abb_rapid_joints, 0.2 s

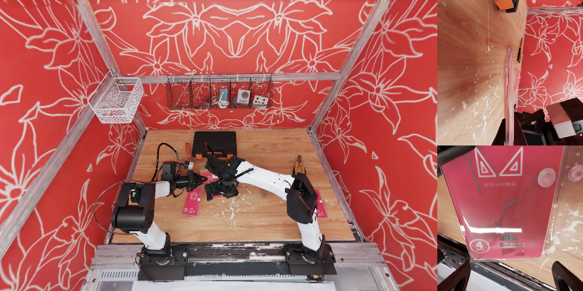R joints 56 118 101 -64 -14 41, 211 73 113, -10 27 -96, 25 -92 -29, 93. L joints -2 94 35 11 65 -46, 307 140 107, 26 -92 -30, 10 -29 95, 8. Camera -131 61 897, 64 1 -77, -1 -100 -2
T_ROB_R: MoveAbsJ [55.6,118.3,101.2,-63.9,-14.0,40.9], vmax, fine, tool0;
T_ROB_R: g_MoveTo 92.9;
T_ROB_L: MoveAbsJ [-2.4,94.3,35.1,11.4,64.9,-46.1], vmax, fine, tool0;
T_ROB_L: g_MoveTo 7.8;

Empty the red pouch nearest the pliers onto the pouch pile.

T_ROB_R: MoveAbsJ [55.9,119.7,105.3,-67.8,-13.9,40.9], vmax, fine, tool0;
T_ROB_R: g_MoveTo 93.3;
T_ROB_L: MoveAbsJ [-2.7,94.2,35.1,11.6,65.6,-46.6], vmax, fine, tool0;
T_ROB_L: g_MoveTo 0.0;
